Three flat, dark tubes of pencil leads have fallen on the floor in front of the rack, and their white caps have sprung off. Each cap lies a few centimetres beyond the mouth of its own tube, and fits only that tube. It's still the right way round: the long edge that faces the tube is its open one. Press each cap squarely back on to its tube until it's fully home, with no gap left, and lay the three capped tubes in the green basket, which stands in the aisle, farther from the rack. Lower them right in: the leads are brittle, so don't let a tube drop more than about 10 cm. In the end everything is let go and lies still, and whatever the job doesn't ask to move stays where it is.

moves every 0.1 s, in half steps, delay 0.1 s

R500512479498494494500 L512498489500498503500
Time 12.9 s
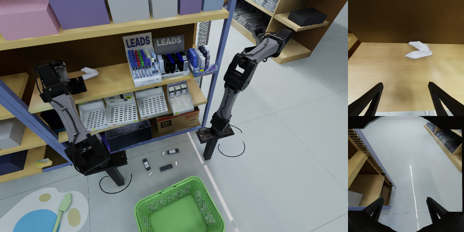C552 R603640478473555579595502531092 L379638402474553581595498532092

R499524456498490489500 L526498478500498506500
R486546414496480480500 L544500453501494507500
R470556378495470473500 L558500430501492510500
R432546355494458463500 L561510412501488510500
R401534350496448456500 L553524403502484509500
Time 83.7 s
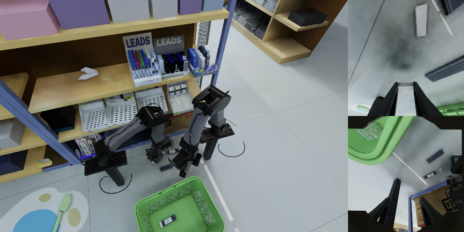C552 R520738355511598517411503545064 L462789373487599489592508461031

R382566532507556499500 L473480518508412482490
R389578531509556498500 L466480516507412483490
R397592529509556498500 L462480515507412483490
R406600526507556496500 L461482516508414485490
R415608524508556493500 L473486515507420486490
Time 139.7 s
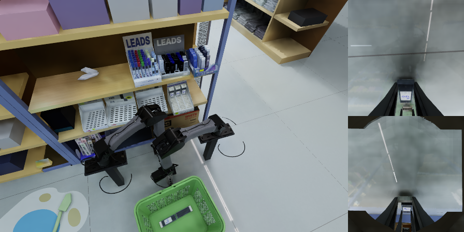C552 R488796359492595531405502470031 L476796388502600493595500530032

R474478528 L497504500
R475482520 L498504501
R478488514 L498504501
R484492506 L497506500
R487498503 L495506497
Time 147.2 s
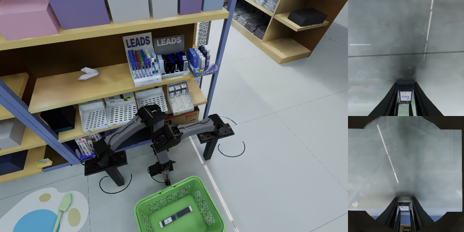C552 R483797365492595530403500475031 L476797388503600492595500531032

R520490523512506492490 L470518481498502510490
R520490523512506492490 L470518481498502510490
R518490524510506494490 L469518482498502510490
R518490524510506494490 L470518481498502510490
R517490522510506494490 L470518481498502510490
R516488521510506494490 L470518481498502510490
R516488521510506494490 L470518481498502510490
R517490522510506494490 L469518482498502510490
R517490522510504494490 L470518481498502510490
R516490521510504494490 L469518482498502510490
R513490521509504495490 L470518481498502510490
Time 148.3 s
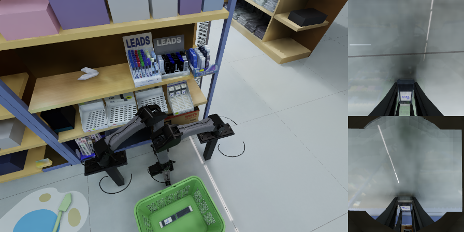C552 R483797366494595530403501476031 L476797388503600492595500531032

R511490519510504496490 L470518481498502510490
R511490519510504496490 L469518482498502510490
R509490519510504496490 L469518482498502510490
R507486517509504498490 L470518481498502510490
R506484516509504498490 L470518481498502510490
R506484516510504496490 L470518481498502510490
R503482516510504496490 L470518481498502510490
R507482517509504495490 L470518481498502510490
R510484518509504495490 L470518481498502510490
R510484518509504495490 L470518481498502510490
R507482517509504495490 L470518481498502510490
R507484517509504495490 L470518481498502510490
R507484517510504496490 L469518482498502510490
R507484517509504495490 L470518481498502510490
R510484518509504495490 L470518481498502510490
R510484518509504495490 L469518482498502510490
R510484518509504495490 L470518481498502510490
R507484517510504496490 L470518481498502510490
R507484517510504496490 L470518481498502510490
R506484516510504496490 L470518481498502510490
R506484516510504496490 L470518481498502510490
R506484516510504496490 L470518481498504510490
R507484517509504495490 L470518481498504510490
R507484517509504495490 L470518481498504510490
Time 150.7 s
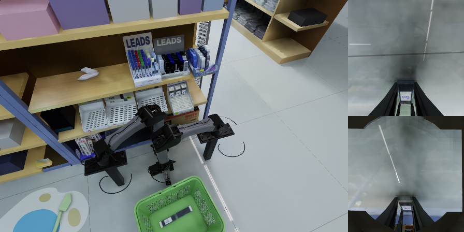C552 R484797366495595531403502476031 L476797388503600492595500532032

R506484516509502495490 L470518481498504510490
R506486516509502498490 L470518481498504510490
R506486516509502498490 L469518480498504510490
R503486516509502498490 L469518480498504510490
R501486513507502499490 L469518480498504510490
R501486513507502499490 L469518480498504510490
R501486513507502499490 L469518480498504510490
R501486513507502499490 L469518480498504510490
R501488513507502499490 L469518480498504510490
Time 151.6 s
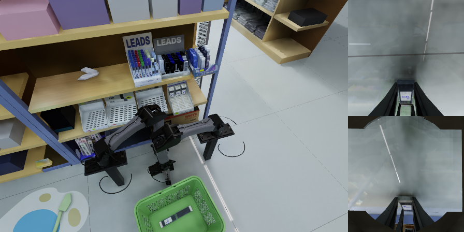C552 R485797366496595531403503477031 L476797388503600492595500532032

R499488514507502499490 L469518480498504510490
R496492511507502502490 L469518480498506510490
R488492508505502506490 L469518480498506510490
R481494506505502509490 L469518480498506510490
R480494507505502509490 L469518480498506510490
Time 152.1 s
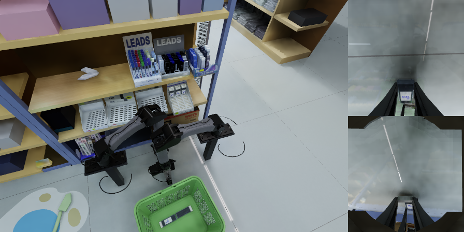C552 R487796367500595532403508477031 L476797388503600492595500533032

R478494506505500509490 L469518480498506510490
R478494506505500509490 L469518480498506510490
R482494500502500509490 L474516483499504508490
R485496498502500509490 L478512484498504507490
R485496492501500507490 L484510488500502506490
R487498488501498507490 L486508491
R488498484500498506490 L492506494500502503490
R490500482500498506490 L492504494
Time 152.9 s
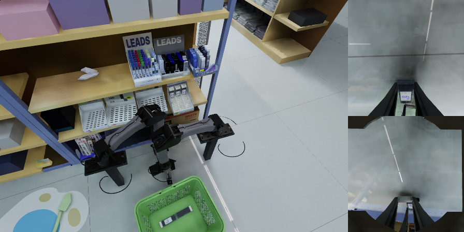C552 R488796367501594533403509479031 L476797388503600492595500533032

R490500479498496507490 L497502497500500500490
R489502478497496505490 L500500500
R487502476495496507490
R486502478495496507490
R485502476497496508490
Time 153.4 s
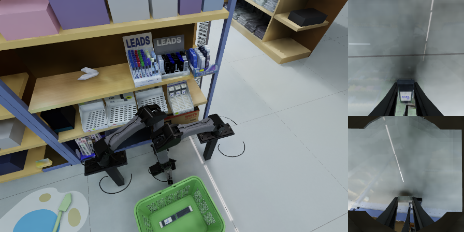C552 R489796368503594534403511479031 L476797388503600492594500533032

R485502476497496508490
R485504476497494508490
R482504476495494507490
R482504476494494508490
R482504476494494508490
R482504476494494508490
R482504476494494508490
R482504476494494508490
R482504476494496508490
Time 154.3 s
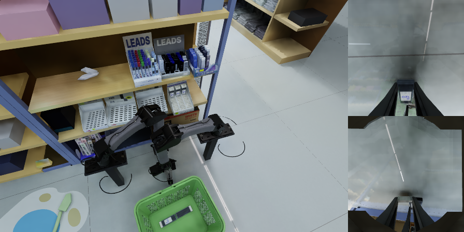C552 R489795368503594535403511480031 L476797388503600492594500533032

R483504478494496508490
R483504480494498508490
R480504483494498508490
R481504485494498508490
R481504485494498508490
R481504485492498507490
R483504483492498507490
R483504483494498505490
R483504483492500507490
R483504483492500507490
R483504483492498507490
R483504483494498505490
R483504483494498505490
R470484478492500509490
R459466472491498514490 L501500502
R457464472491498514490
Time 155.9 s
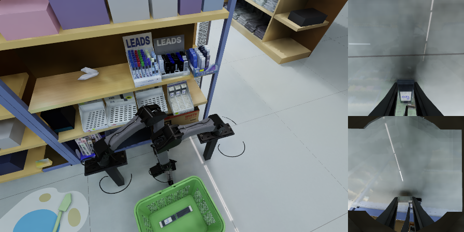C552 R489795367502594535403510478031 L476797388503600492594500533032

R466468474488498511490
R483482478488496505490
R499496487490492501490
R501506489490488501490
R488512484488484505490 L497502497
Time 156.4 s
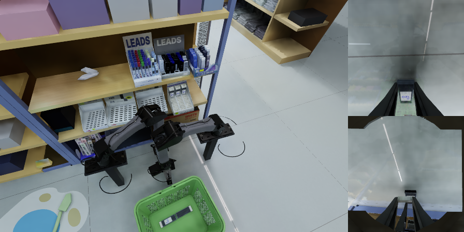C552 R488791366500594534403508477031 L476797388503600492594500533032

R476518479485482510490 L493506495500500503490
R473522478485484510490 L488508492
R479526482487488509490 L484512490498500504490
R486526483488490505490 L484512490
R491528489493494504490 L479514489497500505490
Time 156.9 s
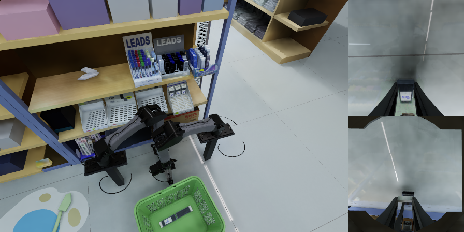C552 R486791365495595531405505470031 L476797388503600492594500533032

R493532495495496504490 L477516486498500507490
R496534495495496504490 L477516486498500507490
R493534495495496504490 L477516486498500507490
R492532494495496504490 L477516486498500507490
R488530492495496504490 L477516486498500507490
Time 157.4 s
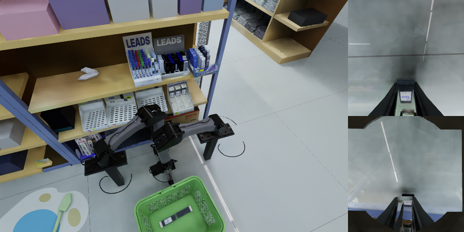C552 R486793365494595531405505469031 L476797388503600492594500533032

R489528494495498504490 L477516486498498507490
R492524494495498504490 L475516487498498507490
R493522495495498504490 L475516487498498507490
R495522497495498504490 L475516487498498507490
R495522494495498504490 L477516486498500507490
R496522495 L477516486498500507490
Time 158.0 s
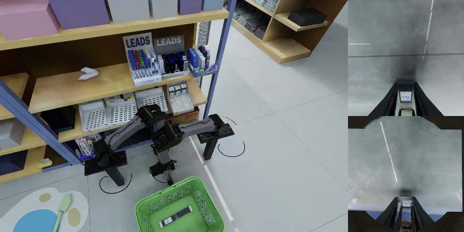C552 R486794365494595531405504469031 L476797388503600492594500533032

R496522495 L477516486498500507490
R496522495 L475516487498498507490
R496522495 L475516487498498507490
R496522495 L475516487498498507490
R496522495 L477516486498500507490
R497518497 L477516486498500507490
R493510495 L477516486498500507490
R492502494 L475516487498498507490
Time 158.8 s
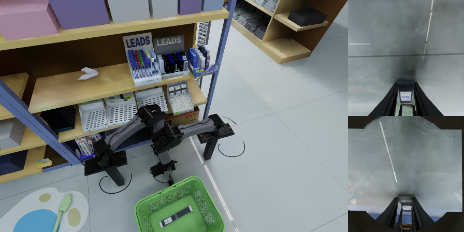C552 R486797365493595531405503468031 L476797388503600492594500533032

R492502494 L475516487498498507490
R496502495 L475516487498498507490
R496502495 L477516486498500507490
R496502495 L477516486498500507490
R497500497 L477516486498498507490
R497502497 L475516487498498507490
L475516487498498507490
L475516487498498507490
L475516487498498507490
R499502496 L477516486498500507490
L477516486498500507490
L477516486498500507490
L475516487498498507490
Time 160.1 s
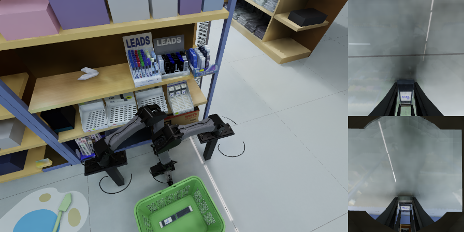C552 R485797365492595530405502467031 L476797388503600492594500533032

L475516487498498507490
R497500503 L475516487498498507490
R495500507500500500490 L477516486498500507490
R495498510503500500490 L477516486498500507490
R495498515504502502490 L475516487498498507490
R495498518507502502490 L475516487498498507490
R496496520507502502490 L475516487498498507490
R496496517507502502490 L477516486498500507490
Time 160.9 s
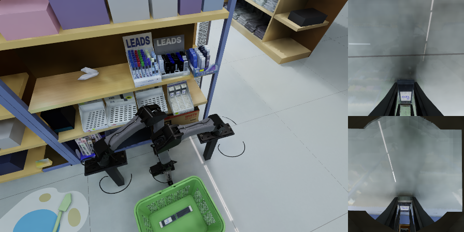C552 R484797365491595530406502467031 L476797388503600492594500533032

R498496515507502502490 L477516486498500507490
R498498513 L477516486498500507490
R498498513 L475516487498498507490
R498498513 L475516487498498507490
R499496511 L475516487498498507490
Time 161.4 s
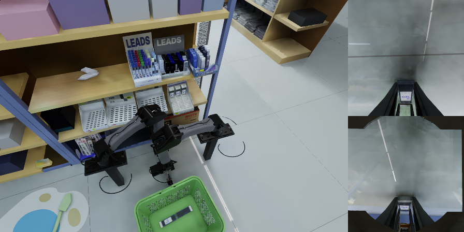C552 R484797366491595531406502467031 L476797388503600492594500533032

R499496511 L477516486498500507490
R499496511 L477516486498500507490
R499496511 L477516486498498507490
R499496511 L475516487498498507490
R501498510 L475516487498498507490
R501498510 L475516487498498507490
R501498510 L477516486498500507490
R499498508 L477516486498500507490
R501498510 L475516487498498507490
R501498510 L475516487498498507490
R501498510 L475516487498498507490
R501498510 L477516486498500507490
R501498510 L477516486498500507490
R499498508 L477516486498500507490
R501498507 L475516487498498507490
R501498507 L475516487498498507490
R501498507 L475516487498498507490
R501498507 L477516486498500507490
R501498507 L477516486498500507490
R505498512503508500490 L475516487498498507490
R510498515503516500490 L475516487498498507490
R514496517503514497490 L475516487498498507490
R517496520506512495490 L477516486498500507490
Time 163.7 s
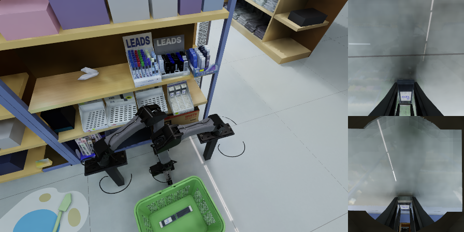C552 R484797366491594532405501469031 L476797388503600492594500533032

R521496521506508492490 L477516486498500507490
R523496520506508492490 L477516486498500507490
R521496521506506492490 L475516487498498507490
R521496521506506492490 L475516487498498507490
R521496521506506492490 L475516487498498507490
R521496518508506491490 L477516486498500507490
R520496520508506491490 L477516486498500507490
R520496520508506491490 L475516487498498507490
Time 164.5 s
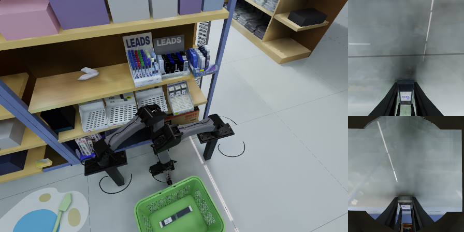C552 R484797367492595531404501472031 L476797388503600492594500533032

R520496520508504493490 L475516487498498507490
R520496520508504493490 L475516487498498507490
R520496520508504493490 L477516486498500507490
R520496520508504493490 L477516486498500507490
R520496520508504493490 L475516487498498507490
R520496520508504493490 L475516487498498507490
R520496520508504493490 L475516487498498507490
R517496517508504493490 L477516486498500507490
R514496517506504495490 L477516486498500507490
R513496515506502495490 L476516484498500507490
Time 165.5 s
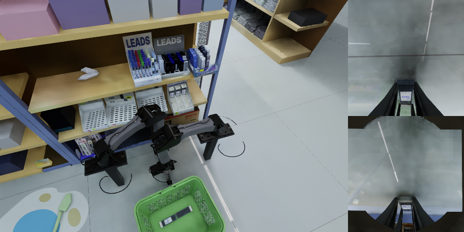C552 R485797367493595532404502473031 L476797389503600492594499534032

R511496512506502495490 L473516484497500508490
R509496511505500496490 L473518481495500507490
R509496511505500496490 L473518481497502508490
R509496511505500496490 L472518480497502508490
R508496509505500496490 L472518480497502508490
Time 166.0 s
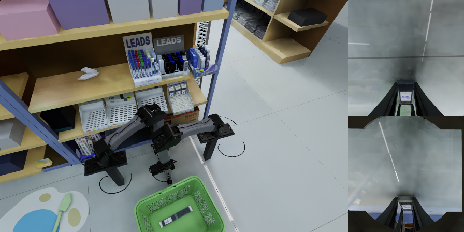C552 R485797368494594532404503474031 L476797389504600493594499534032

R508496509505500496490 L472516480497502508490
R496494517506494500490 L466522471494500508490
R483492526504488505490 L463528464492500509490
R478488535508486506490 L455534457489500512490
R476484542511488509490 L449538451488502513490
R476482537514488509490 L447540448488502513490
R475478538515490511490 L450538446488504513490
R474476544518494511490 L450538446486504512490
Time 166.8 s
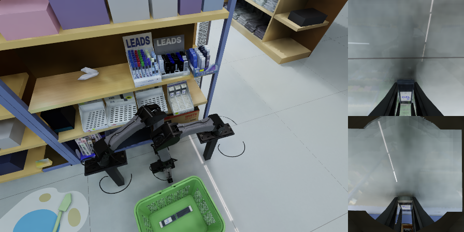C552 R485797369492595531405502469031 L477797390504600493594499535032

R471476549519496513490 L451538444486504512490
R471474549521498511490 L451538444486504512490
R471474555522504516490 L451538442485504510490
R469472559523510517490 L453538440485504510490
R469474559525516513490 L453538440485504510490
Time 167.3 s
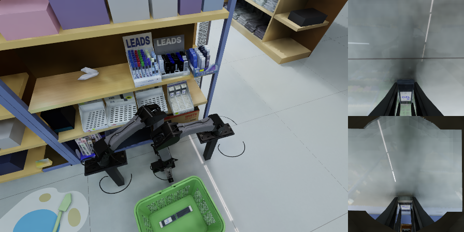C552 R485797370491595530406501467031 L477797390504600493594499535032

R469474556527520506490 L452538439485504510490
R468474555528514502490 L453538437484504512490
R474476555528508499490 L452538433482504510490
R474476555528500505490 L452538433482504510490
R475476554528496508490 L452538433482504510490
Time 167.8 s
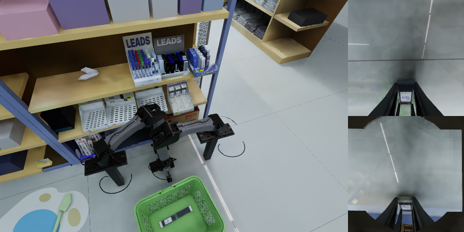C552 R485797370495595530404504472031 L477797391504600494594498535032

R475476554528496510490 L452538433482504510490
R475476554528496510490 L452538433482502510490
R472476553528496510490 L452538433482502510490
R471476552528496510490 L452538433482502510490
R471476552528496510490 L452538433482502510490
R471476552528496510490 L452538433481502511490
R471476552528496510490 L452538433481502511490
R471476552528496510490 L452538433482502510490
R486488523512498505534 L469526461491502508490
R502500493500500500534 L484512488498500504490
R488476484497500503528 L484514488
R478458450484496506500 L482514486
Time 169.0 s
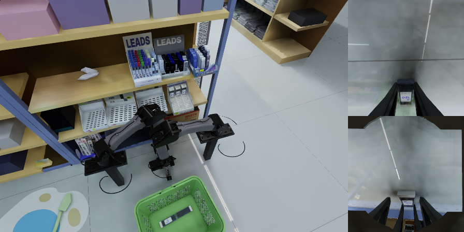C552 R485796375496593537404506474063 L477797391504600495594498535032

R479442446483494505500 L482514486
R477428443483494507500 L484514485
R477438443484494506500 L484514485
R485454447483494505500 L484514485
R489474451484494503500 L484514485
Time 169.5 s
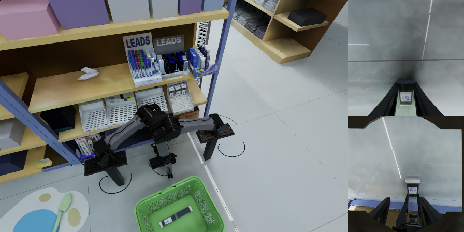C552 R487788376498592538403508475064 L477797391504600495594498535032

R486482451484494503500 L484514485
R482486449483492505500 L484514485
R475486447481492506500 L484514485
R474488446483492507500 L484514485
R471488446481492509500 L484514485
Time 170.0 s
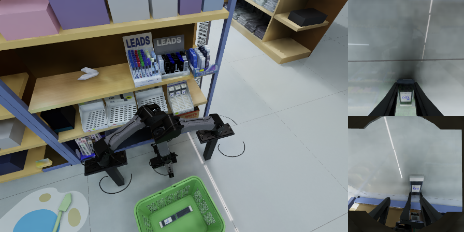C552 R489786377500592539404510476064 L477797391504600495594498535032

R471488446483492507500 L484514485
R471488446483492507500 L484514485
R471488446481492509500 L484514485
R473488444483492507500 L484514485
R473488444483492507500 L484514485
R471488446481492509500 L484514485
R471488446480494507500 L484514485
R472488447480494507500 L484514485
R471488446481494509500 L484514485
R472488447480494507500 L484514485
R471488446480494507500 L484514485
R471488446480494507500 L484514485
R472488447480494507500 L484514485
R472488447480494507500 L484514485
R472488447480494507500 L484514485
R471488446480494507500 L484514485
R471488446481494509500 L484514485
R474490449481494506500 L484514485
R479494452483494505500 L484514485
R480494453483494505500 L484514485
R480494453483494505500 L484514485
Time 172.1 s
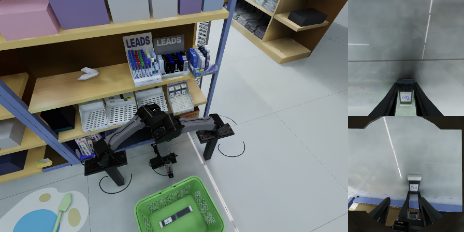C552 R488786376499592539404509475064 L477797391504600495594498535032

R481494451483494505500 L493506492498500501490
R482494446483494505500 L501500502500500500490
R493474437483496505500 L512464511503500497490
R503456428483496505500 L524430519505500493490
R540430430476494505500 L511392506503502495490
R574416438467494505500 L502358499503502497490
R600422453461494505500 L483340480502506499490
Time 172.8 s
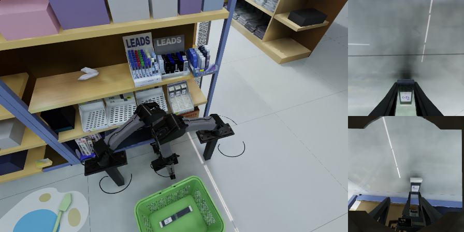C552 R493778372497592538404508472064 L476790390504600495594498535032

R592438454457494508500 L461342462498510501490
R562456446454494514500 L448344447497512505490
R541464440454494517500 L448344444497516505490
R516474436456496517500 L451340447497518503490
R504478435459496517500 L451336447497518503490
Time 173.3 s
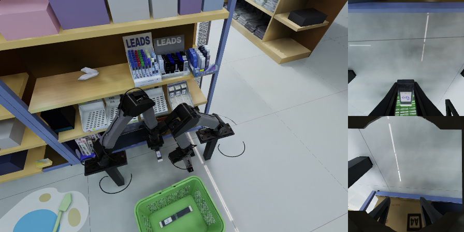C552 R517764376499595530405509469064 L469761384505600496595496531032

R494488436462496515500 L448344429497518505490
R490492440467496513500 L448354407494520508490
R483496441470496511500 L457384372492540512490
R478498442471496509500 L466408352491556514490
R477500443473496508500 L478444336492566515490
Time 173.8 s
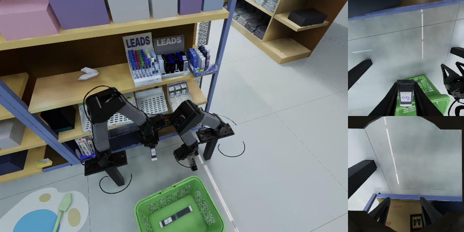C552 R521762375496597524405504468064 L467732371508600498599493515032

R479500446474496507500 L487468333495568515490
R481500448477496507500 L502482339496562514490
R481500448477496507500 L516488348496556511490
R481500448477496507500 L536486359498548507490
R479500449477496507500 L556488363498544504490
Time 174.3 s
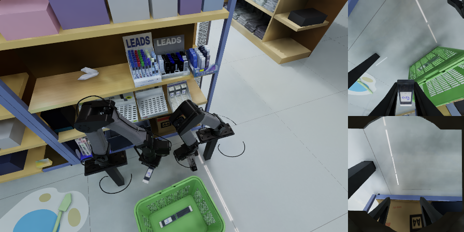C552 R520762374495597523405503469064 L471727338500600494594498466032

R479500449477496507500 L564490367498540504490
R479500449477496507500 L567492370500538506490
R479500449477496507500 L568492374501538507490
R479500449477496507500 L566492375501538507490
R479500449477496507500 L563492378502540509490
